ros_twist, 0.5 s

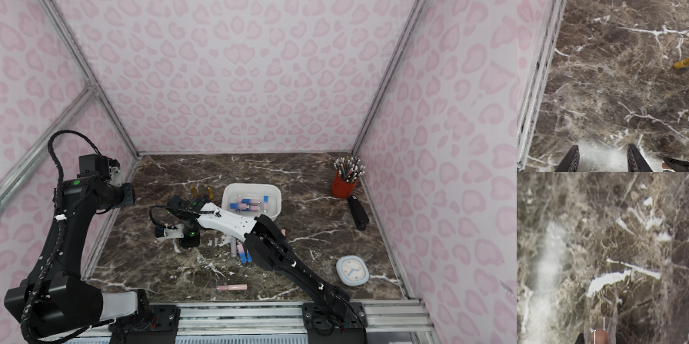R 237 211 38, -11 38 -92, 98 17 -5, 23. L 316 378 230, 47 10 -87, 23 -97 1, 40. Camera -115 -56 885, 64 -1 -77, -1 -100 1

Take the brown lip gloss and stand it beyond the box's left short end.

right_twist: {linear: {x: 0.044, y: -0.069, z: 0.073}, angular: {x: 0.00, y: 0.42, z: -0.47}}
right_gripper: {position: 0.000}
left_twist: {linear: {x: -0.030, y: -0.125, z: -0.005}, angular: {x: 0.22, y: -0.40, z: -0.33}}
left_gripper: {position: 0.039}
